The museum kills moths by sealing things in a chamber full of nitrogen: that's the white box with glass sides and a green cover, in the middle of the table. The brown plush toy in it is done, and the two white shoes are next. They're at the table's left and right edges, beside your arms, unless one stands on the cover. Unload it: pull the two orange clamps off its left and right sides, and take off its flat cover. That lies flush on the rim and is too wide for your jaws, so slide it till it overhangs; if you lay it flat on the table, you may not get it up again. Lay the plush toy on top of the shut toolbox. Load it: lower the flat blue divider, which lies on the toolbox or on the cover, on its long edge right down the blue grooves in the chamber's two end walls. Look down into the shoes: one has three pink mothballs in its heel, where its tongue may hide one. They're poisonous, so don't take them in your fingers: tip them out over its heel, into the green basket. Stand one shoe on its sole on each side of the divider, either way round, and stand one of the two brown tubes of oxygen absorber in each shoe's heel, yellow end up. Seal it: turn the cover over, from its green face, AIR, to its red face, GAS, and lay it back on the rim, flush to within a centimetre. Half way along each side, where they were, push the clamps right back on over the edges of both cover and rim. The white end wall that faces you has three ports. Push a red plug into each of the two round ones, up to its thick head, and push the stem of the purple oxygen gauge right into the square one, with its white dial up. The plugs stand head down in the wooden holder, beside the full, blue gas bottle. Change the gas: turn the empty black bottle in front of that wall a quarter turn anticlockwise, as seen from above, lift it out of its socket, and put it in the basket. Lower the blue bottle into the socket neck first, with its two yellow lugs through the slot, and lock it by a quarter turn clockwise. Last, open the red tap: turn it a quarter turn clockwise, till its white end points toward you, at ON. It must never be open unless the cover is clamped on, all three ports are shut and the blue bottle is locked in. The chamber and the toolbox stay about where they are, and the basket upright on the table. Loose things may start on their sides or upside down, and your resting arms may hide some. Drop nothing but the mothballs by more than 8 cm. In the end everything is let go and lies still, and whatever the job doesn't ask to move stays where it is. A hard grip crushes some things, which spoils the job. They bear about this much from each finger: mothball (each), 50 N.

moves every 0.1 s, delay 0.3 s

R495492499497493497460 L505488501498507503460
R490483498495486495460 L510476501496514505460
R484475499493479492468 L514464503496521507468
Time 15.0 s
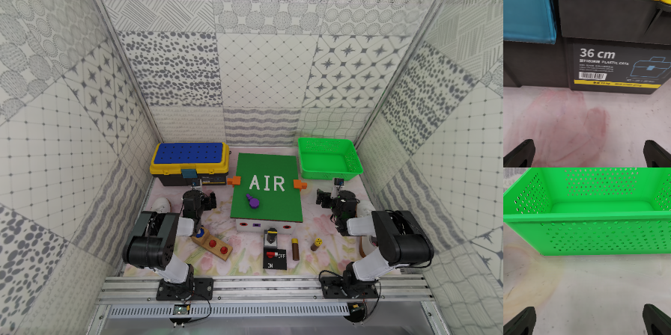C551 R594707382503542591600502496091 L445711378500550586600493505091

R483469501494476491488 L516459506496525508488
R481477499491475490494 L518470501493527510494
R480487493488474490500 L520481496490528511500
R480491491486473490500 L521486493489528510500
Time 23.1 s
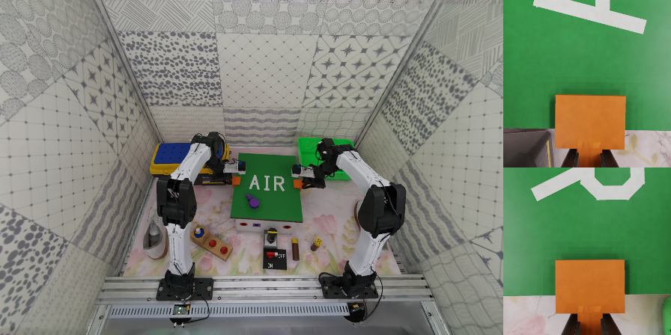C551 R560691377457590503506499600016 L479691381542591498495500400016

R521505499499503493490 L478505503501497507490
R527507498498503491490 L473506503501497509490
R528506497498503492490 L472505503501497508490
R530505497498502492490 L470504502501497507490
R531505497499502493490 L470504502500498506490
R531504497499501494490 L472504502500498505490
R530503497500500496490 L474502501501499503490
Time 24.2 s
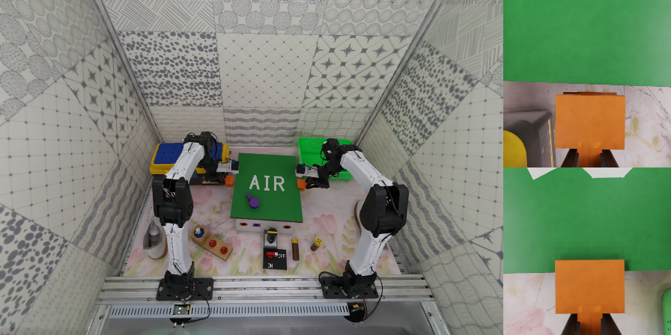C551 R567692377457590503507500600016 L469692383539592499497500400016

R538509479504497501490 L478493468504501497490
R525503488506497501490 L485487482507501497490
R513511498507497501490 L488490485507501497490
R505519504508497501490 L490495484506502497490
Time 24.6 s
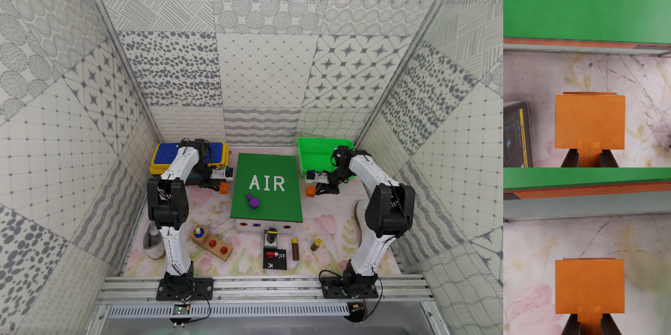C551 R579699370458591499508505600016 L463696373539592493496494400016

R503526504507498501490 L489498479504502497490
R502531506506498501490 L489506481505501497490
R502534510506499501490 L490515485506501497490
R502532511505499501490 L493519488506501497490
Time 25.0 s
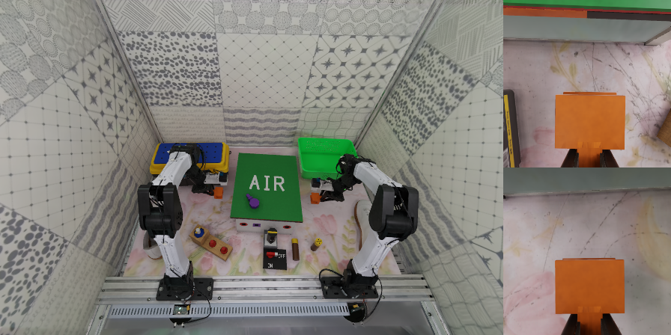C551 R582707367458591498507505600016 L459696367539592494495495400016

R502528509504499501490 L497526496506501497490
R502522509505500501490 L499530503507500497490
R502516508505500501490 L501529506507500497490
R502510506503500501490 L501528507506500497490
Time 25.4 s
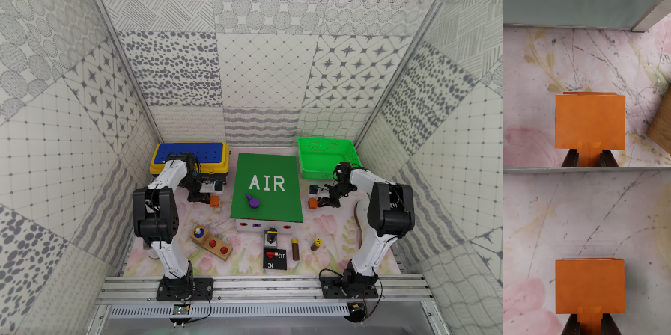C551 R582718368458591500506503600016 L455703361540591493495494400016

R501504506 L501527507505500497490
R502502504 L501527505504500497490
R502502503 L501524502503499498490
R502502503 L501517502503499498490
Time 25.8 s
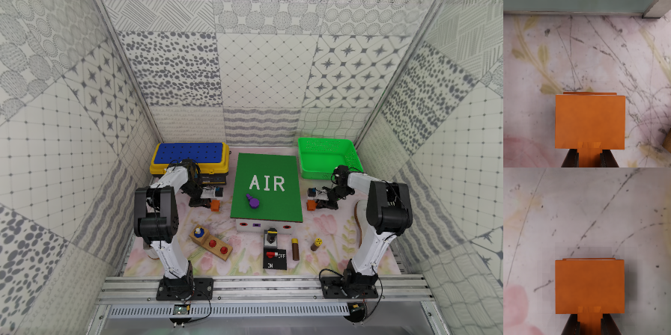C551 R582722369457590502506500600016 L455711362540591496494498400016

R502502503 L501513502502499498490
R502502503 L501512501502499497490
R502502503 L501514499
R502502503 L501514497
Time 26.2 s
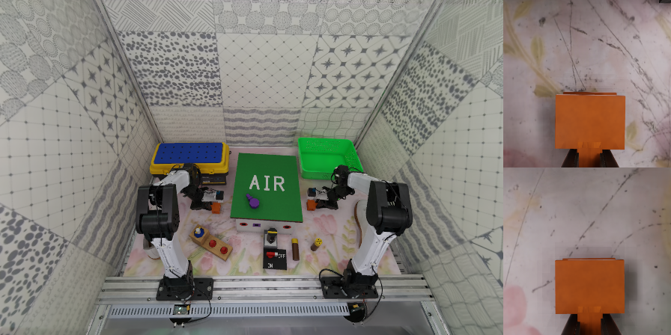C551 R582722369457590502506500600016 L455717363540592498494500400016

R502502503 L501513498
R502502503 L502512498
R502502503 L502509498
R502502503 L502507497
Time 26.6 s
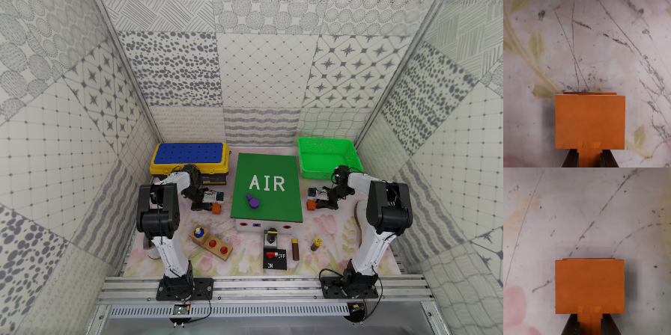C551 R582722369457590502506500600016 L455720363540591498494500400016

R502502503 L502505497
R502502503 L502504496
R502502503 L502504495
R502502503 L502504495
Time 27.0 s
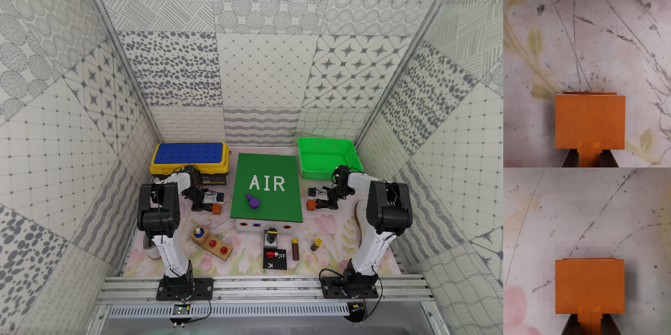C551 R582722369457590502506500600016 L455721364540591499494501400015

R502502503 L501503496
R502502503 L500502497
R502502503 L500502497
R502502503 L500502497
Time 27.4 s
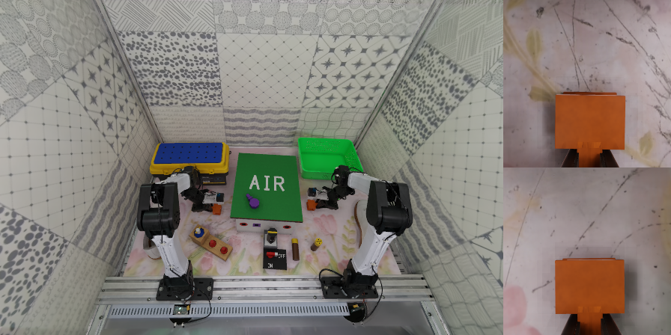C551 R582722369457590502506500600016 L456722363543590499495501400015

R502502503 L499502497
R502502503 L499502497
R502502503 L499502497
R502502503501499500530 L499502497499501502530
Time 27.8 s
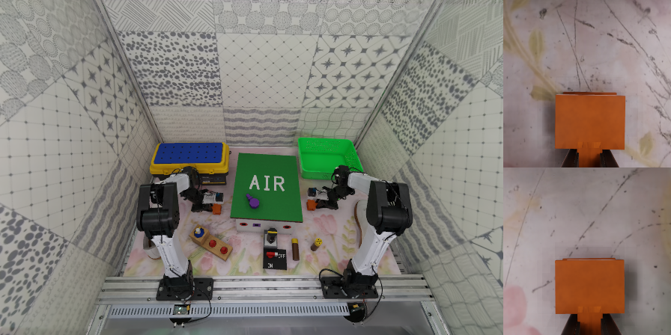C551 R582722369457590502506500600016 L456722363544590500496502400015

R502502503501499500530 L499502497499501502530
R502501503501500500524 L498502498499501502524
R502497502
R502497501
R502497501
R502497501
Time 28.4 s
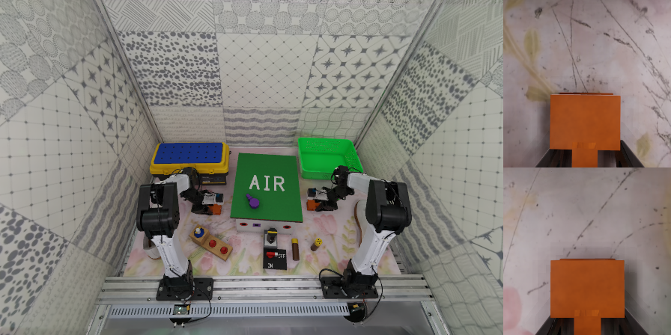C551 R582723369456590502505500600045 L456722363544590499496501400044

R501497501
R500497500
R500478500 L501480501
R500459499 L502460501501499499500
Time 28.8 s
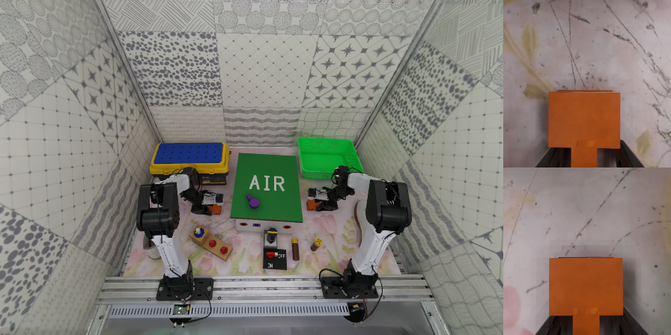C551 R582723369456590503506500600045 L455723362542591498495501400044

R495439495501504499500 L508442503503494493500
R490426489500508499500 L514430502505488488500
R479426482498513499500 L521426500505484482500
R469431479495516500500 L525427500504481478500
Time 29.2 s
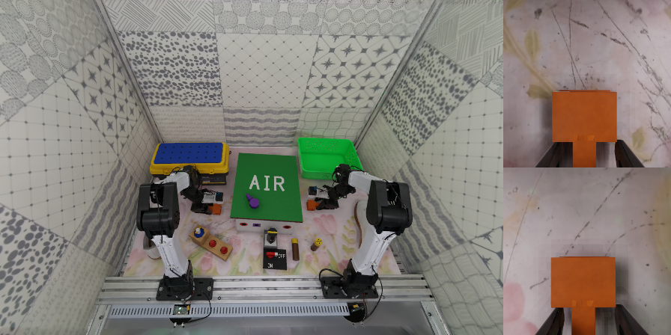C551 R582715371456590505506498600045 L455717363542591498495500400044

R456442479493520500500 L527429502504480476500
R450449482492523500500 L528429503504480475500
R452460487493524500500 L525433504505481477500
R457468491494523500500 L523438505505483479500
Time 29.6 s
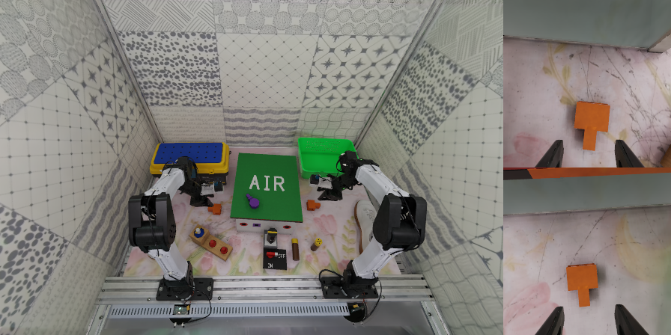C551 R577695369458590512515494599045 L460700363552585508507505400044

R462474494495523499500 L521442506505485480500
R475481497497518499500 L517456506504489484500
R474482498499518499500 L516455507506490485500
R471482499499518499500 L516452508507489485500
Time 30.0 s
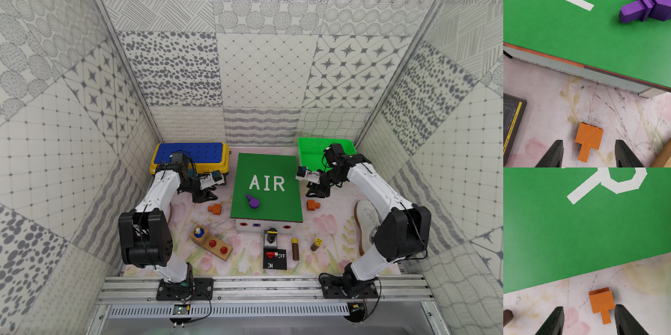C551 R559682365460591514533499595045 L466683363564574521527503404044

R462479499500518499500 L518445508509488483500
R469481500501514500500 L514452507509491486500
R470488501500516500500 L514453506508491485500
R468495501498517499500 L514454506507490485500
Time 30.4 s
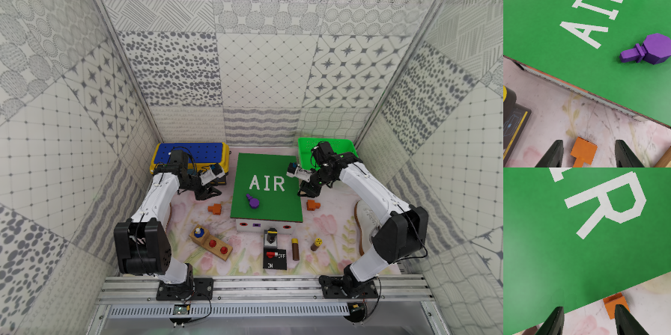C551 R549677363464592518544500590045 L470674364569567528538501407044

R460494501498518499500 L516449506507489484500
R467495501499514500500 L513456504508492486500
R469496501500515500500 L508468503507495489500
R468497501500516499500 L504480503505497493500
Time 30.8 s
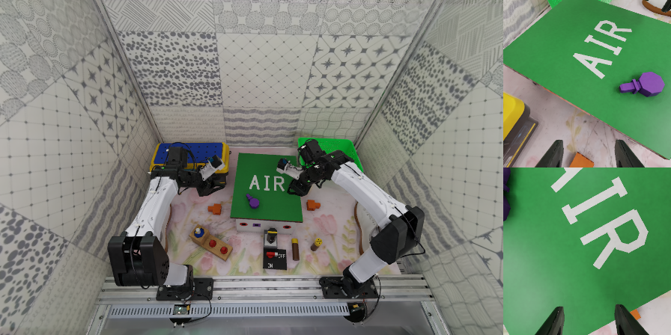C551 R538674362466592521554500584045 L473664365572559538547499412044

R458496501500517499500 L503486502504499495500
R465497500500513500500 L503487502505500496500
R468501499500514499500 L503487501506500496500
R468504498500516499500 L503488501506500497500
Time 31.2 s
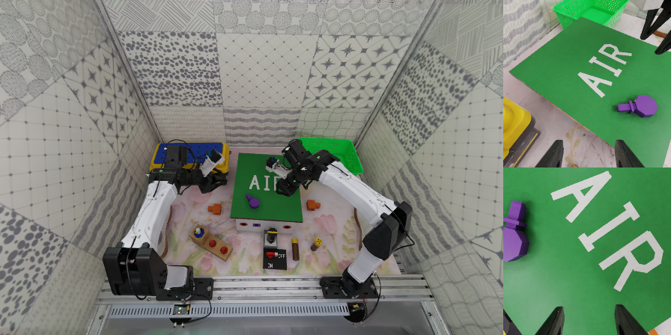C551 R529673362469592524562501579045 L475659365573554542551498414044

R462504499501516499500 L502490500505501498500
R467504497501512500500 L501493501503501499500
R474506498501512500500 L501497501
R480505500502511499500
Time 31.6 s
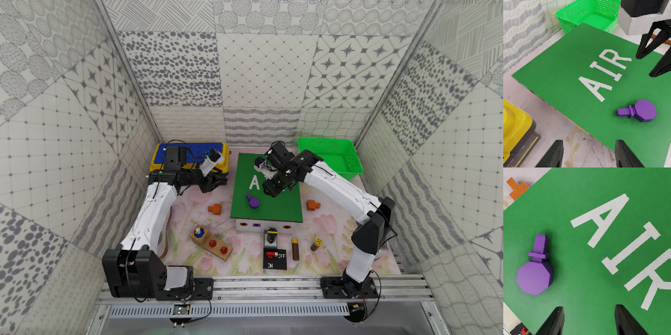C551 R516673360472593526570501572045 L475657365574551544551499414044

R479504502502510500500
R478505499502508500500
R482506499502507500500
R486504500502506500500
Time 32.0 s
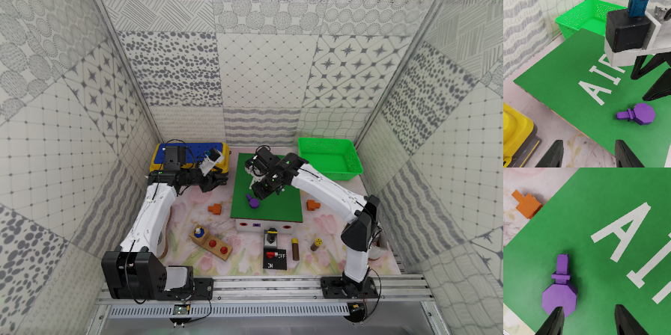C551 R509674358475593527575501567045 L476656365575550544551500414044

R487503501502505500500
R486502501502505500500
R486503501502505500500
R486504500502504499500
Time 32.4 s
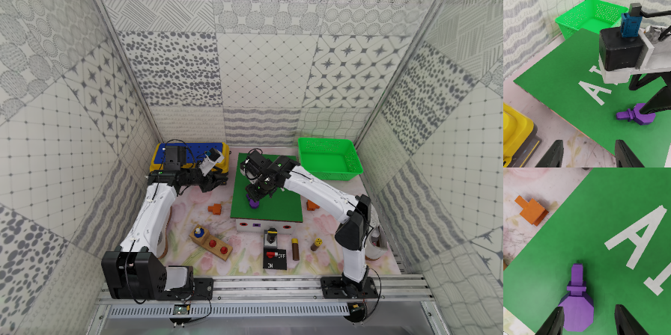C551 R505676357476593527577501563045 L476656365575550544551500414044

R489504500502504499500
R492502500502503500500 L499502500
R495501501502503500500 L499503500
R495500501503502500500 L499502500
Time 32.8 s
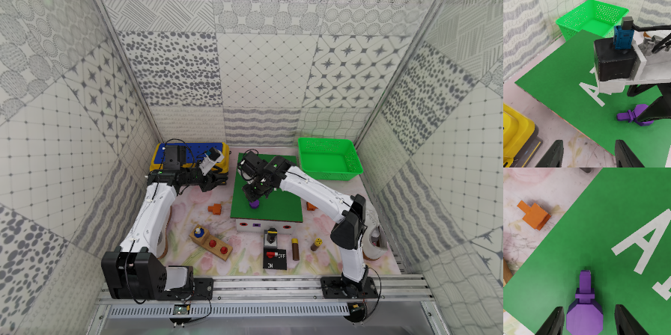C551 R502677357477593528579501561045 L476656366575549544551501414044

R495501501503502500500
R495500501503502500500
R495501501
R496501502
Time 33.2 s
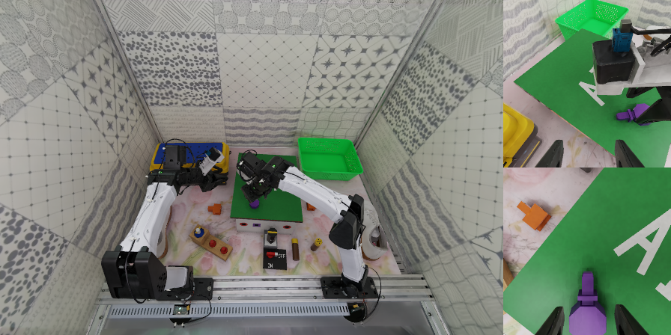C551 R502677357478593528580501560045 L476656366575550544551500414044

R498501502
R499502502
R499502501
R500503500
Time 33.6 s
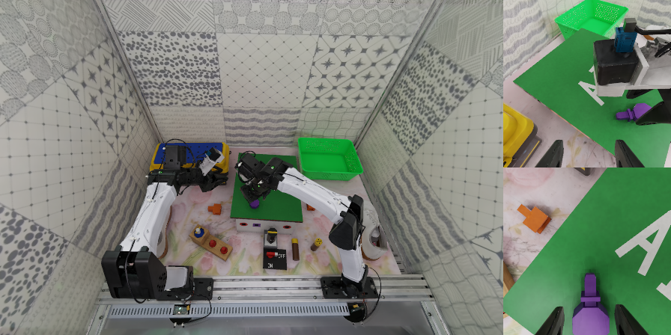C551 R501677357478592531581500559045 L476656365575550544550500414044

R500503499
hold
hold
hold
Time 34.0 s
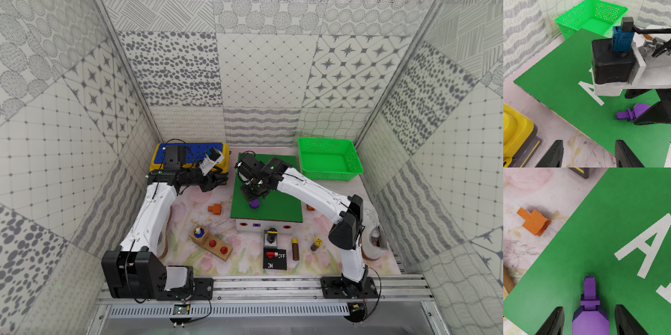C551 R500677358478592531581500559045 L476656365575550544550500414044

hold
hold
hold
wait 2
R497505504500499501485
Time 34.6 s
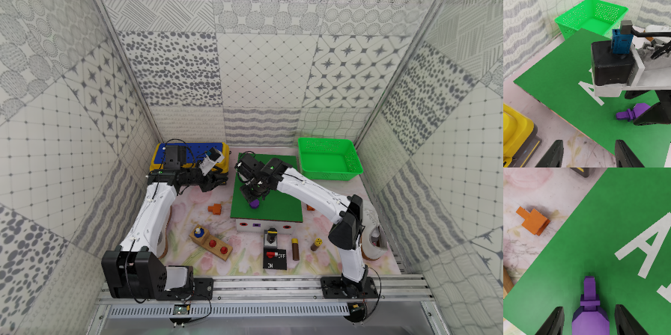C551 R500677357478592531581499559045 L476656365575550544550500414044

R493510508500498501485
R494509507500498501492
R494511508
R496510508
R496510508
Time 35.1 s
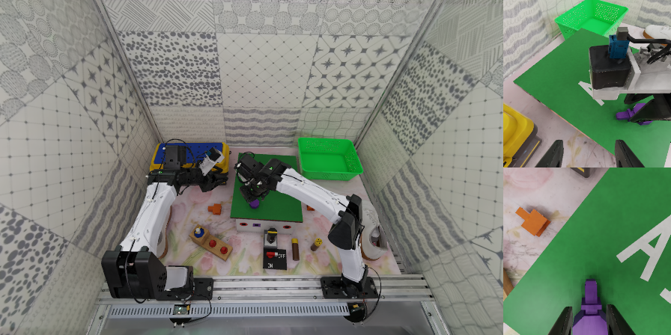C551 R499680358478592531581499559030 L476656365575550544550500414044

R497511506
R498511505
R499510505
R500508505499499501500
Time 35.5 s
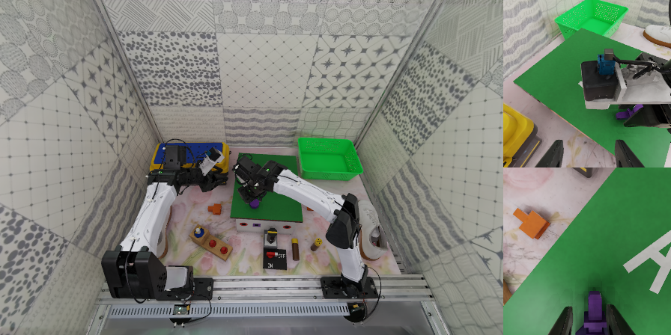C551 R498682359478592531580499560030 L476656365575550544550500414044

R500507505
R501504505
R502504505
R502502504
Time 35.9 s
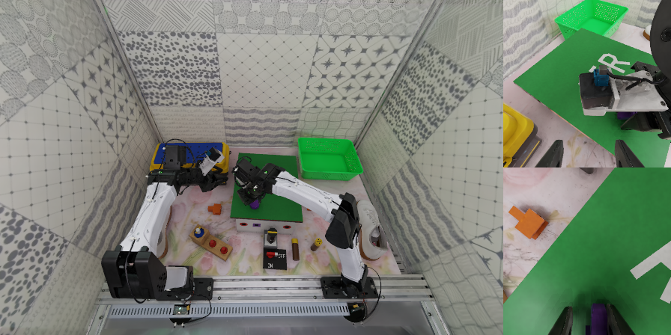C551 R497686359478592531580499560030 L476656365575550544550500414044

R503502504
R503502504
R503502504
R502502503
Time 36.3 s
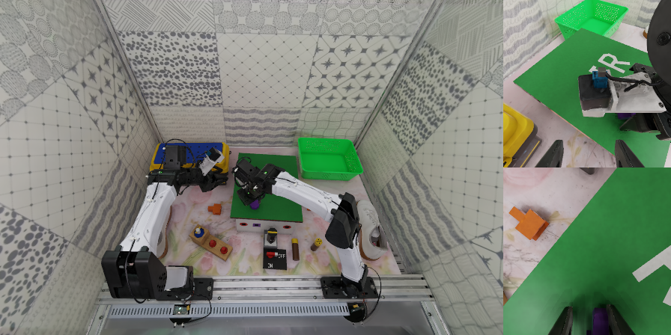C551 R497686359477592531580500560030 L476656365575550544550500414044

R501501502
hold
hold
hold
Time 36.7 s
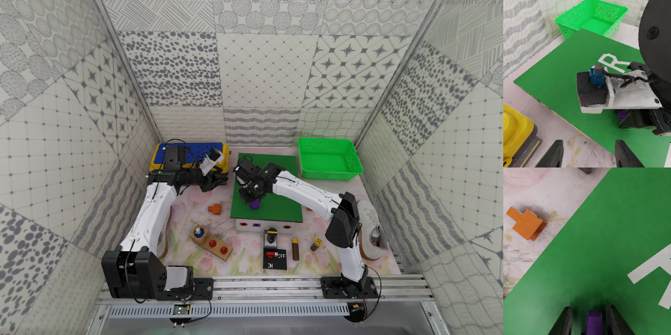C551 R498687360477593530580500560030 L476656365575550544550500414044

R500499500500500499470
R500499500500500499470
R500499501500500499483
R500499501500501500483
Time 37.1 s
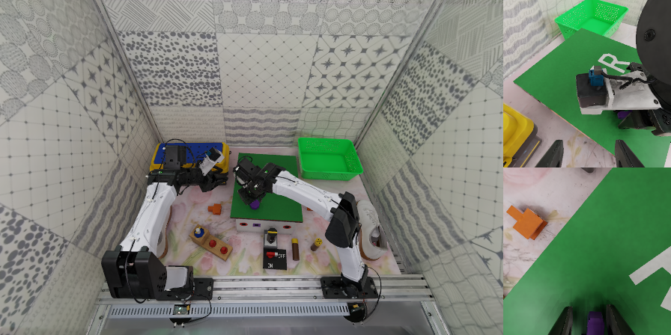C551 R498687360477593529579500561018 L476656365575550544550500414044

R500499500500501500483
hold
hold
hold
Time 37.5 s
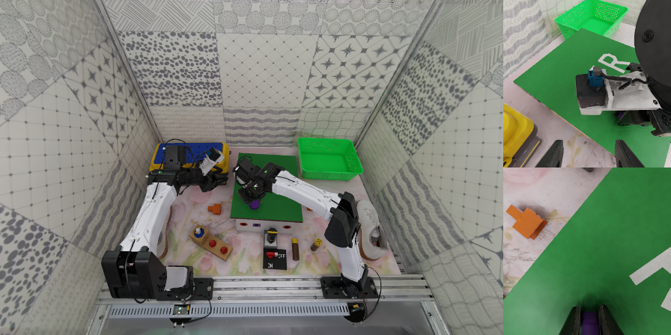C551 R498687360477593529579500561018 L476656365575550544550500414044

hold
R500499501501500500514
R500499500501500500507
R500499501501500500505
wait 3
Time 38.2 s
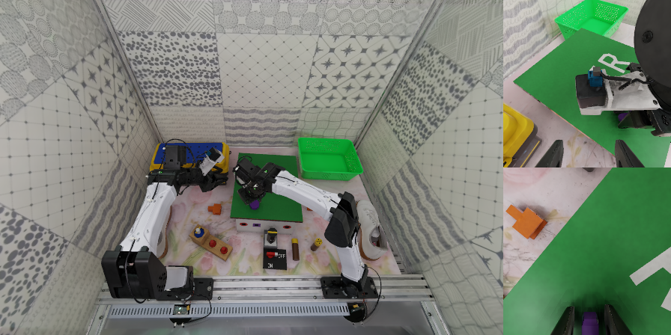C551 R498687360477593529579500561025 L476656366575550544550500414044

hold
hold
R498499501
R498499502
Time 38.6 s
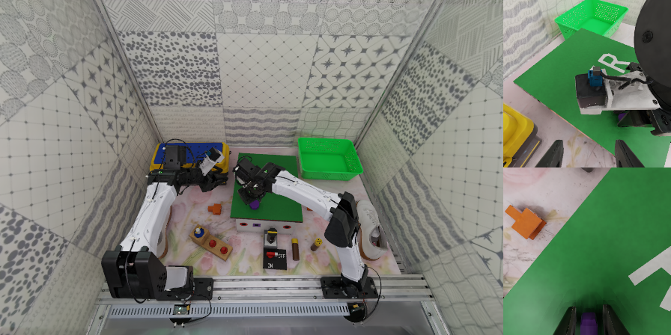C551 R498687360478593530579500561025 L476656366575550544550500414044

R497499503
R497499503
R498499502
R499499501
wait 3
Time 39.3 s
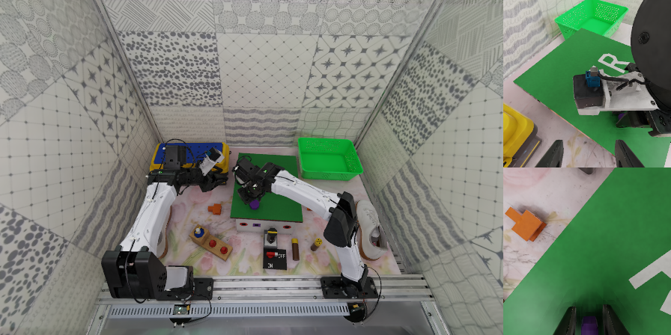C551 R497687361478593530579500561025 L476656365575550544550500414044

hold
R501500500499500500475
R501500500499500500475
R501500500499500500490
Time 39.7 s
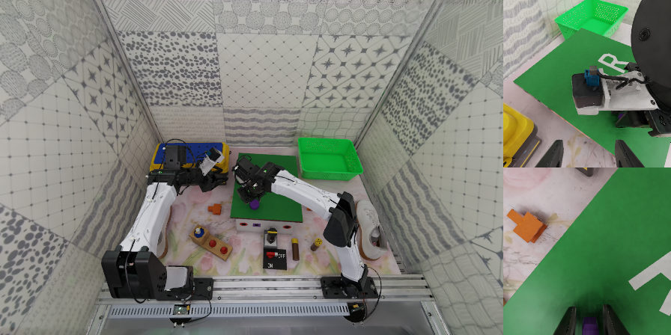C551 R497687361477593530579500561025 L476656366575550544550500414044

R501500500499500500490
R500500500499500500490
hold
hold
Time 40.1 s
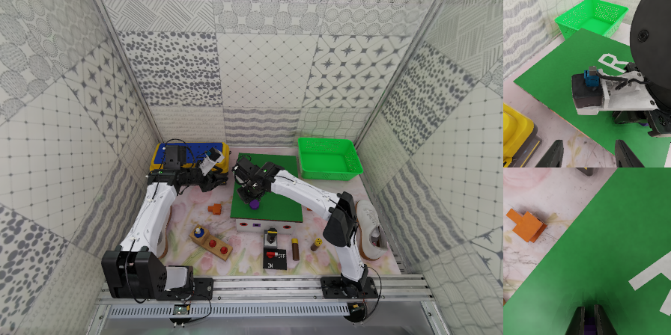C551 R497687361478593530580500561011 L476656366575550544550500414044

hold
hold
hold
hold
